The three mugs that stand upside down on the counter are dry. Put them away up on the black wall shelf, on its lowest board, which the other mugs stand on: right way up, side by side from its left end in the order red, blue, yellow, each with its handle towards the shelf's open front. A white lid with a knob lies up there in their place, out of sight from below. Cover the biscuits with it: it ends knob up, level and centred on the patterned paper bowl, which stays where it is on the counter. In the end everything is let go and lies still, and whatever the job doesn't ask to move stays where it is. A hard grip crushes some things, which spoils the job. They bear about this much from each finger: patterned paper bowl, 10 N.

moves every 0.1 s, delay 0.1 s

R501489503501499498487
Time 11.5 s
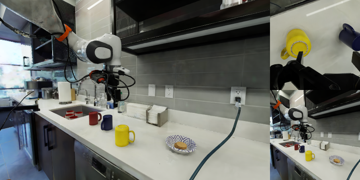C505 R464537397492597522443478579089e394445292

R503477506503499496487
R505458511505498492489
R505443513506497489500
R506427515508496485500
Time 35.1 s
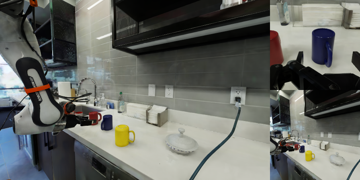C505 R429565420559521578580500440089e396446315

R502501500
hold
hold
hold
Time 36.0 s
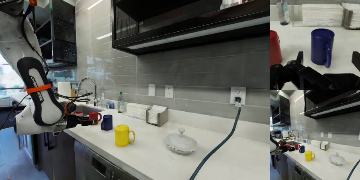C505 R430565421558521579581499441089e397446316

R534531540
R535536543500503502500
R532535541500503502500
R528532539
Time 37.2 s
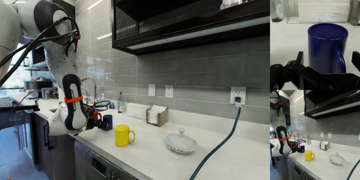C505 R445577439558522578580501440089e418456337

R503504504
R501504503
R500503502
R498501501
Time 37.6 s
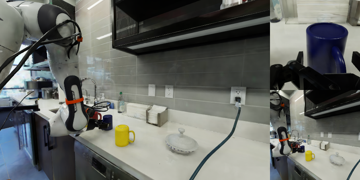C505 R446578440559521578579500439089e419457338

R498499501
R499498500
R500498500
R500498499
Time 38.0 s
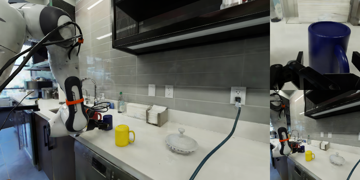C505 R446579441559521578580500439089e420457339

R500498499
R500498499
R500498499
R500498499
R500498499
R500498499
R500498499
R500498499
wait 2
R500501498
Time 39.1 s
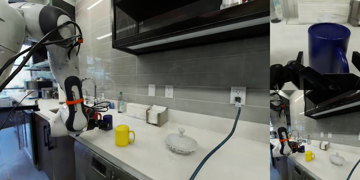C505 R446578441559521578579500439089e419457339

R499501498
R499501498
R499501498499500500460
R500501498499500500460
R500501498499500500460
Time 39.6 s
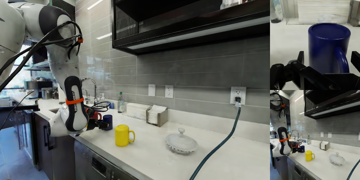C505 R446578441559521578580500439082e419457339

R500501498500500500460
R500500499500500500460
R500500499500500500460
R500500499500500500460
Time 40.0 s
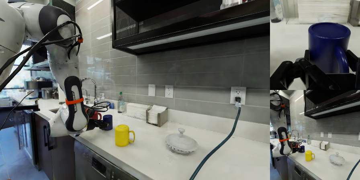C505 R446578441559521578580500439068e419456338

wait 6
R500488500
R501477500
R502456500503503503490
R505436501507506506490
R508415502513510512490
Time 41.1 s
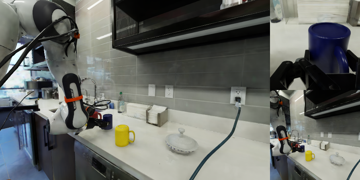C505 R446575440560523577579501438068e416454334

R510401502519513516490
R513393502524515521490
R515391502527517524490
R517393501529517528490
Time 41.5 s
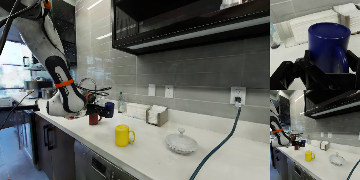C505 R449551440566522572568524430069e403447319

R520396500531517530490
R522398498532515531490
R523400498533514531490
R523403497533512531490
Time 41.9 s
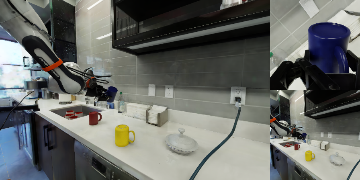C505 R454520438571524566538566435068e391445300

R523404497533511532490
R523406496534509532490
R523408496534508531490
R524409495535507531490
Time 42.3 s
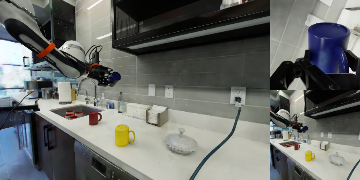C505 R459497436570526567509589455068e386446291

R524411495534505530490
R525412495535504530490
R526412495535503529490
R527413495535502529490
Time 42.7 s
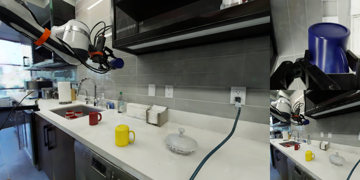C505 R465468432565523573473596494068e385447284

R528414496535501529490
R529415496535499528490
R530417497535499528490
R531420498535498528490
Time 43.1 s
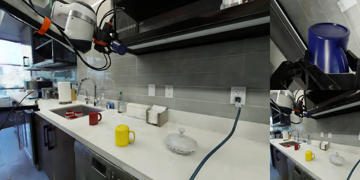C505 R471446428560515579448582524068e387447280

R531423501535497528490
R531427505534495528490
R532430508534494528490
R534434512534493527490
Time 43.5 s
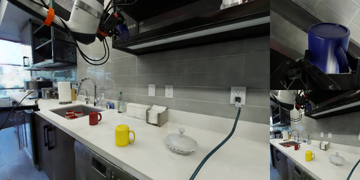C505 R478421422554500584424544548068e393447280

R535436515533493527490
R540454535527493522490
R544470554521493517490
R545489573513495509490
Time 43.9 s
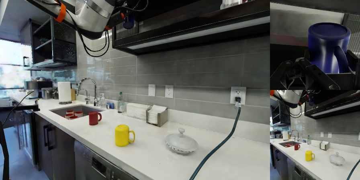C505 R487406423550487586414505551068e401446286

R546502585506497503490
R540508582503499499490
R535509574501500497490
R527509558501500496490
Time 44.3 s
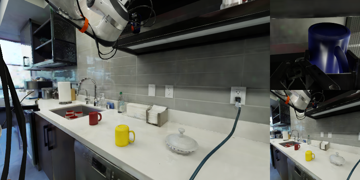C505 R497409439548486586413497549068e410445301

R521509544501500496490
R515508529501500496490
R511508520500501496490
R508507515499501495490
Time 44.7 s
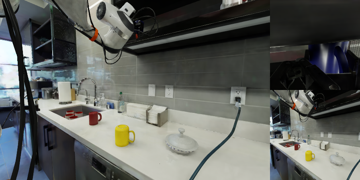C505 R501413448548485587412496548068e414446312

R505508513499501495490
R504510512499501496490
R503512512498501496490
R502512511498501497490
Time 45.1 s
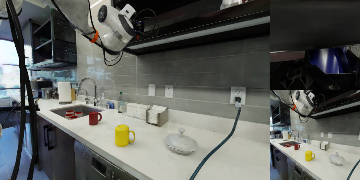C505 R502414449548483586413497548068e414447313

R502510511498500497490
R502509510497500497490
R502509510497500497490
R502509510497500497490
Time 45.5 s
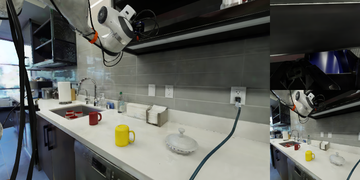C505 R502415449548483586413497548068e414447314

R502509510497500497490
R503508510497500497490
R503508510497500498490
R504508509
R504508508
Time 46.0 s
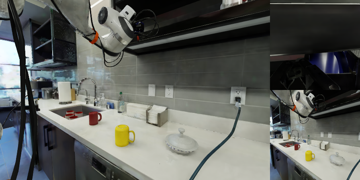C505 R502415450547483586412501548068e415447314

R504508506
R504508504
R504508503
R504508503
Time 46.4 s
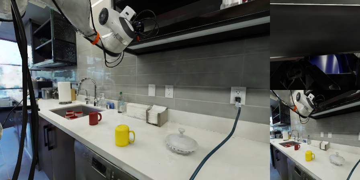C505 R502415451547482586412501548068e415447315

R504508502
R503508502
R503508502
R503508502
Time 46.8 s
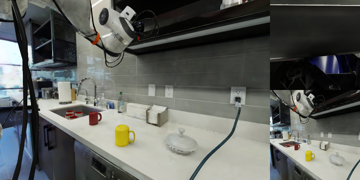C505 R502415451547482586412500548068e415447316

R503504502499501501515
R503501502499501501515
R498500493499501501515
R492496482499501501509
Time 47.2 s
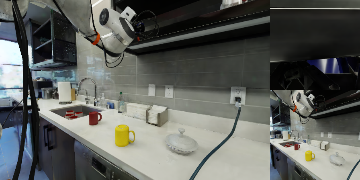C505 R502416452547483587412501548078e415447315

R481488463
R472485446
R460496436496501505500
R451509432491502509500
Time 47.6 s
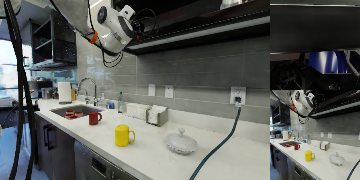C505 R500415447547483586412501548083e413446310

R445537449484502515500
R442560466479501519500
R442576485477500521500
R445583497476500521500
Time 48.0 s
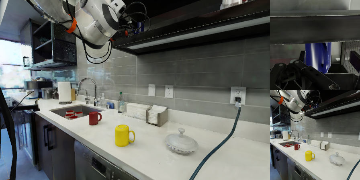C505 R489423437551503586414497551083e404444293

R448582505477500520500
R450579510478500519500
R451576513479500518500
R451573514480500518500
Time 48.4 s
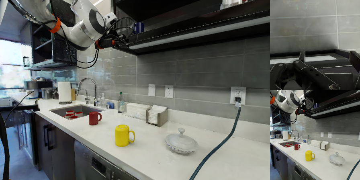C505 R476449442549534581416494553083e400445288

R451572515480500518500
R452571517480500518500
R452571518480501518500
R452569519480501517500
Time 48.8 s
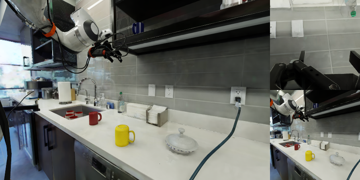C505 R463473447542559569417493556083e400444292

R451566520481501517500
R450564521481502517500
R450564521480502516500
R449564521480502516500
